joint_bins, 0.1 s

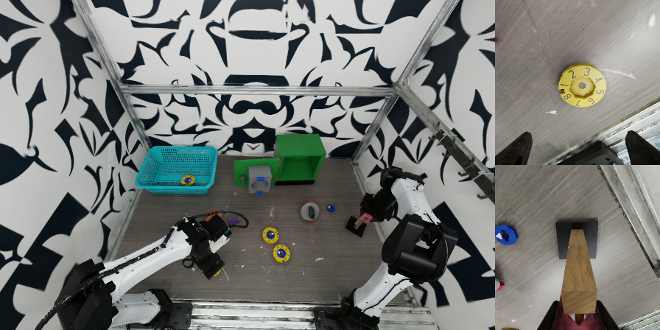R joints -23 108 91 -72 0 13, 324 -444 126, 0 0 -100, -60 -80 0, 34. L joints -44 77 51 -64 0 0, 152 168 91, 0 0 -100, -68 -74 0, 89. Camera -60 27 873, 65 0 -76, 2 -100 1

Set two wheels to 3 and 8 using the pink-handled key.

128 128 128 128 128 128 151 128 128 128 128 128 128 241
